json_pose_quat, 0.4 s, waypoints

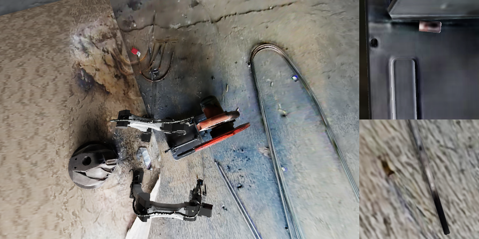R 450 -145 149, 27 31 -91, 96 -9 26, 31. L 279 255 128, 39 22 -90, 50 -86 1, 45. Camera 273 96 1194, -3 20 -98, 99 16 0
{"right": {"position": [0.450, -0.145, 0.149], "rotation": [0.020, -0.709, -0.673, -0.212], "gripper": 0.031}, "left": {"position": [0.279, 0.255, 0.128], "rotation": [0.056, -0.940, -0.255, -0.221], "gripper": 0.045}}

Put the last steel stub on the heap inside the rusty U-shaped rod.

{"right": {"position": [0.451, -0.144, 0.149], "rotation": [0.018, -0.707, -0.674, -0.214], "gripper": 0.032}, "left": {"position": [0.291, 0.252, 0.140], "rotation": [0.062, -0.937, -0.245, -0.243], "gripper": 0.046}}
